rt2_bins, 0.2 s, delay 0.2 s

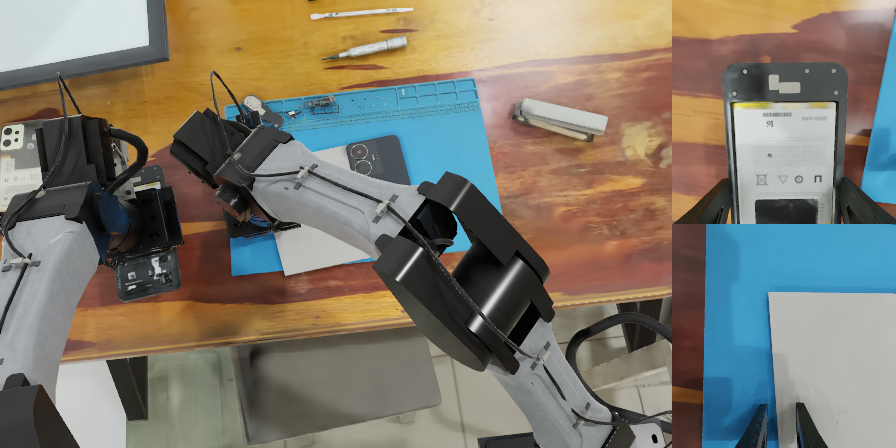R 345 93 19, 25 4 -97, 12 -99 -1, 22. L 321 249 75, 32 4 -95, 12 -99 0, 76. Camera -1 -3 845, 36 2 -93, -10 -99 -6

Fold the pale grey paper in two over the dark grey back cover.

0 128 128 128 128 128 129 225 128 128 128 128 128 128 72
